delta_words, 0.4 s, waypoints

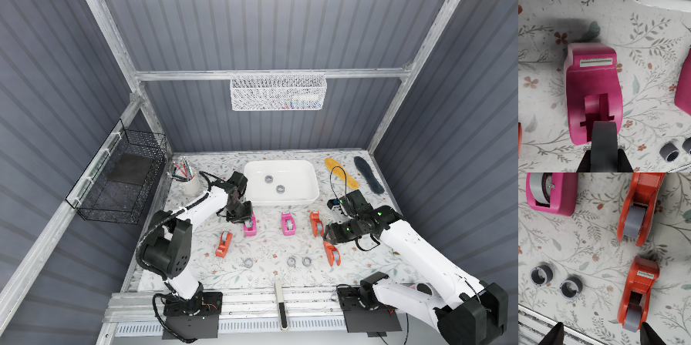R 254 749 308, -30 94 17, 93 24 28, 56. L -61 794 398, 33 94 2, 94 -33 5, 18. Camera 886, -1 77 63, 100 1 0

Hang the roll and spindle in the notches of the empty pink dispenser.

R right 12 down 54 near 3 tipnear 19 cw 8 tipright 18 open 1 L close 18
